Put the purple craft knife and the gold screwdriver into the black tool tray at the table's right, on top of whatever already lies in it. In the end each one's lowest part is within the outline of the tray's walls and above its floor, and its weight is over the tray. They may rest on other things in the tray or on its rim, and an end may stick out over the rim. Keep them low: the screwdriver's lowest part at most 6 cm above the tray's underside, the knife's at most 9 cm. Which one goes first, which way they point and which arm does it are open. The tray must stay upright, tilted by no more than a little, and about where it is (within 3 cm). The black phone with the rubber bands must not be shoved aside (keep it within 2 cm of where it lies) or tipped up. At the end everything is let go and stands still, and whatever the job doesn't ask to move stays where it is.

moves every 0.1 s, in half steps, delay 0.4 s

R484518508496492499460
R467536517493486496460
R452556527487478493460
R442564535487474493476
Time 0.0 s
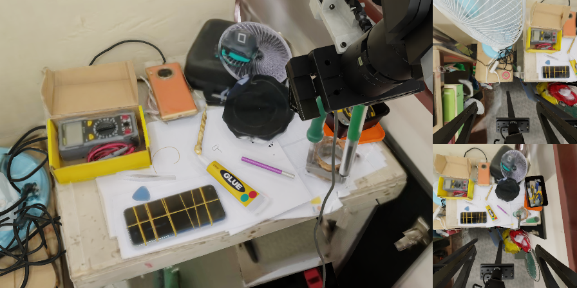C553 R538599343486587548595498530093 L419603308487589543595499531093

R443564539488472491485
R460544529493480494500
R460544529496478493500
R457550531494476492500
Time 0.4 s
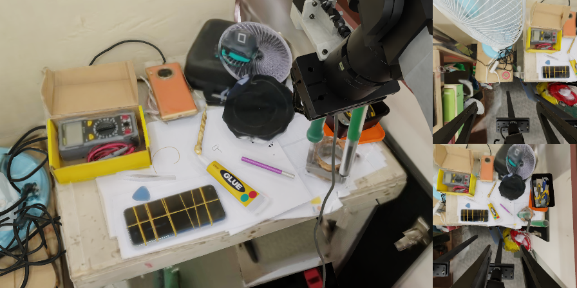C553 R534603344485589544594498535046 L419603308487589543595499531093

R446562534490472489500
R460550527492478492500
R464552528492476490500
R466554529494474490500
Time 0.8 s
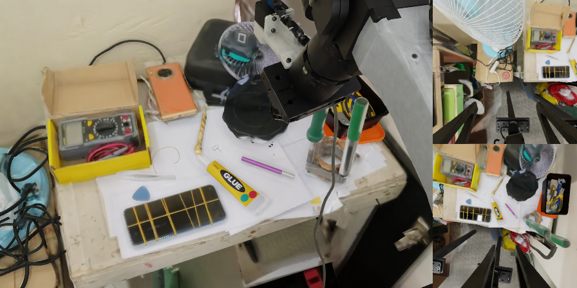C553 R526613350484592535588498547031 L419603308487589543595499531093

R459564533491470487500
R462574538489466487500
R469576542489466485500
R478564540493468488500
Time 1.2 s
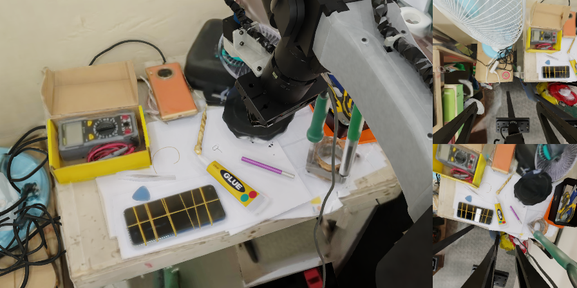C553 R520621353484595528583498556031 L419603308487589543595499531093

R489560543495466486500
R500560541495462486500
R505556538495464486500
R518562535493464486500
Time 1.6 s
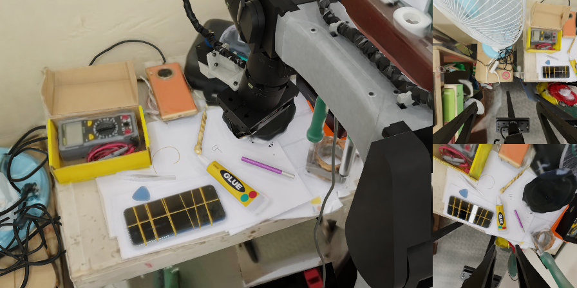C553 R515635359488598517573498568031 L419603308487589543595499531093

R526562535494464484500
R535560535494466484500
R530556528497474489500
R524546518498480491500
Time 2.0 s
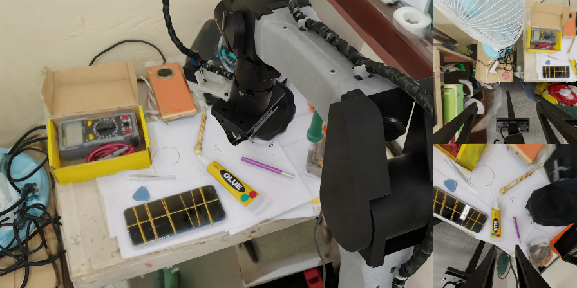C553 R514646364492599510560497580031 L419603308487589543595499531093

R518538511500484494500
R516540504495488495500
R515542499493490494500
R515540498493492496500
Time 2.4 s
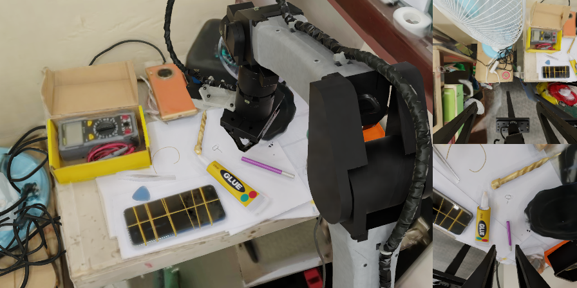C553 R519655369497600507549496587031 L419603308487589543595499531093

R514536493493494496500
R514532495493494496500
R512532495493496496500
R512532493491496496500
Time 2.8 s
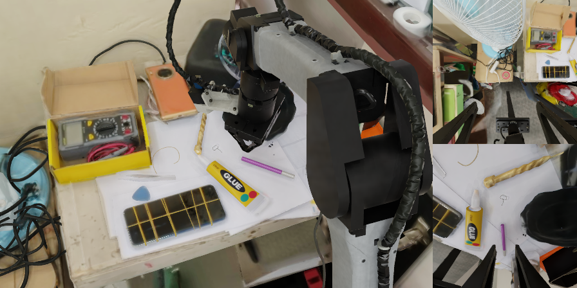C553 R520659371499600508544493590031 L419603308487589543595499531093

R511528490491496496500
R511522490493498496500
R509518488492498498500
R507516487492498498500
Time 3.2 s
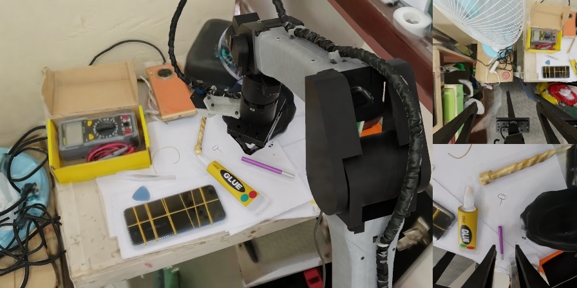C553 R521662372499600508542493590031 L419603308487589543595499531093

R507514487492498498500
R507514487492498498500
R507514487492498498500
R507514487492500498500
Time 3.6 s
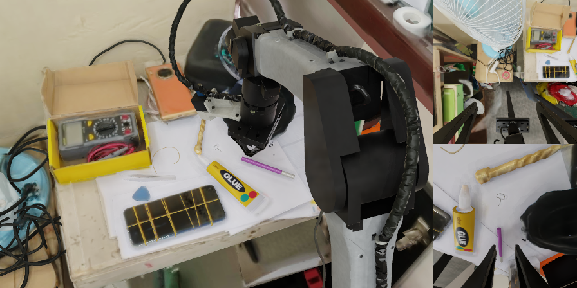C553 R522663372500600508541493591031 L419603308487589543595499531093

R507514487492500498500
R508514485492500498500
R508514485492500498500
R508514485492500498500
R507512487492500498500
R507512487492500498500
R505510487492500498500
R505510489492500498500
R505510489492498498500
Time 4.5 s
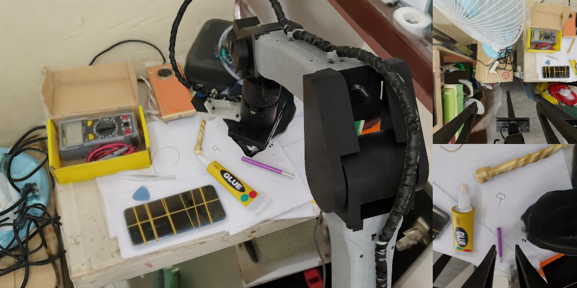C553 R522664372500600508541493591031 L419603308487589543595499531093

R505510489492500498500
R504510491494500499500
R504510491494500499500
R504510491494500499500
R505510489492500498500
R505510489492500498500
R504510491494500499500
R504508491
R504506491
R504506491
R505512489
R503516486
R502518484
R501516488
R499514489
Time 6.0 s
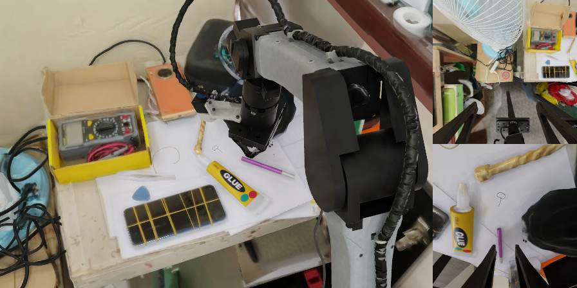C553 R522664372500600507541493591031 L419603308487589543595499531093

R498510491
R499510496
R500510500
R500508502
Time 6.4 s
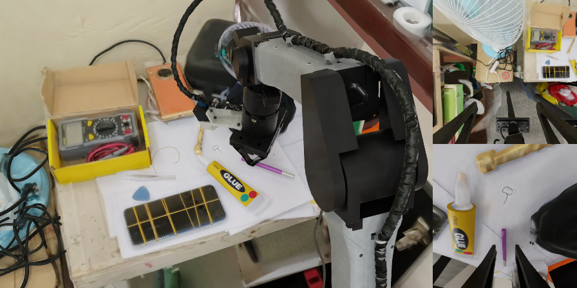C553 R523667369501600504541496591031 L419603308487589543595499531093

R500512500
R500516498
R502518499
R502520499
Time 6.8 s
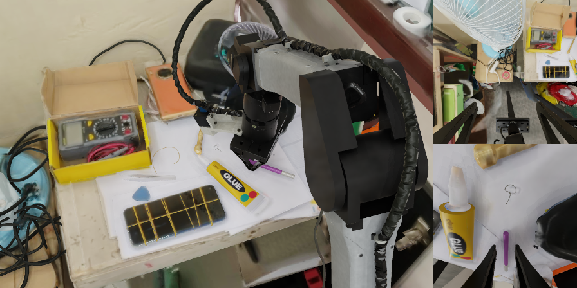C553 R523670369501600505541496591031 L419603308487589543595499531093

R502520499
R503524497
R500500500500500500500
hold
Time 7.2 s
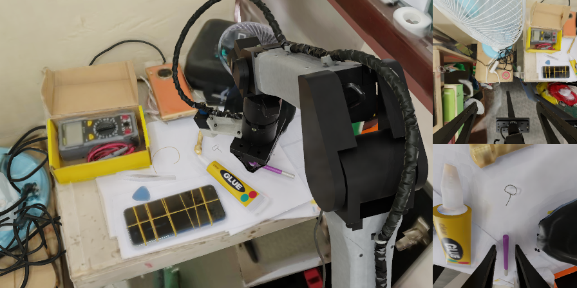C553 R523671369500600506541495591031 L419603308487589543595499531093

R500498500
R500496500
R500494500
R500492500
R500492500
R500490500
R500490500
R500490502502500500469
R500490502502500500469
R500490506502500499489
R499490504502500500494
R499490504502500500494
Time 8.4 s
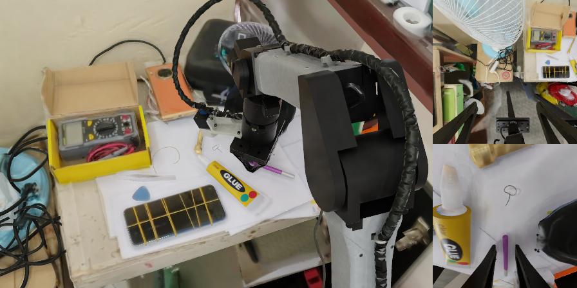C553 R523671368500600505541495591022 L419603308487589543595499531093

R499490504502500500494
R499490504
R499490504
R499490504
R499490504
R499490504
R499490506
R499490506
R499490506
R499490504
R499490504
R499490504
R499492504
R499492504
R499492504
R499492504
R499492504
R500492502
R500492502
R500494500
R500494500
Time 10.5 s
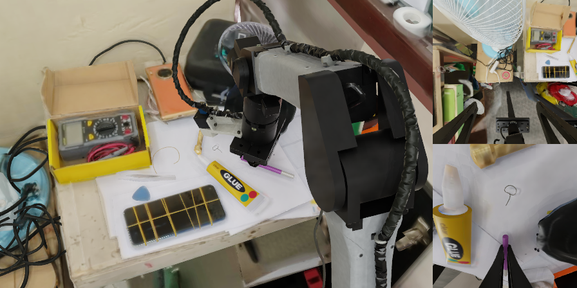C553 R523671369500600505541495591007 L419603308487589543595499531093

R500494500
R500494500
R500494500
R500494500
R500494500
R494488499502508500494
R490482498504514501494
R483468496508528502494
R476454496512538503494
R467440500514546501494
R464434503513550499494
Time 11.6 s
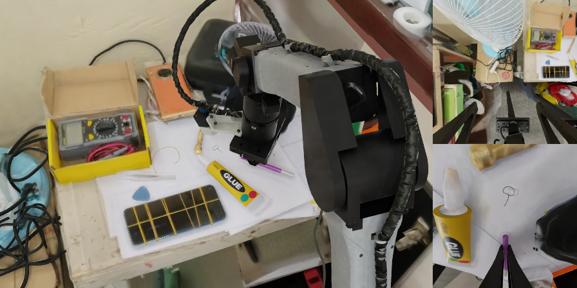C553 R523670369500600506542495590007 L419603308487589543595499531093

R470422521513554497494
R479412534514556493494
R500410558511552488494
R517426574506548485494
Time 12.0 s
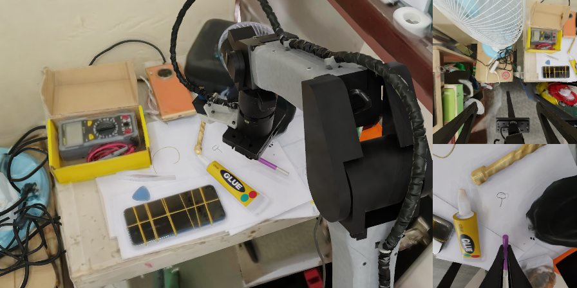C553 R520664370501599511557490582007 L419603308487589543595499531093

R541470566496540483494
R562504548490532481494
R577516538488528481494
R560516525489520485494
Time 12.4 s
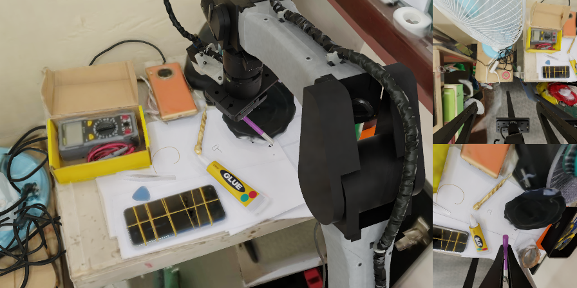C553 R515644380505597523574481564007 L419603308487589543595499531093

R560518525493516486494
R565522520493514486494
R579522532498514485494
R564526526497512487494
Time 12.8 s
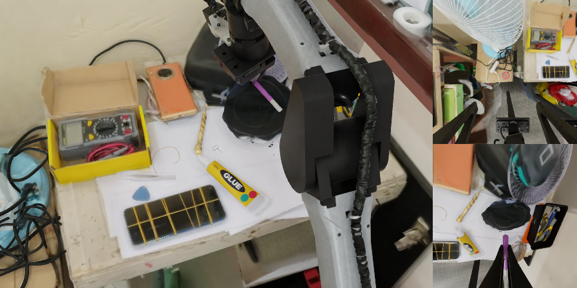C553 R522639391514596524582475552007 L419603308487589543595499531093

R569532528497510487494
R569536529499508485494
R577538538501510486494
R560536533501506488494
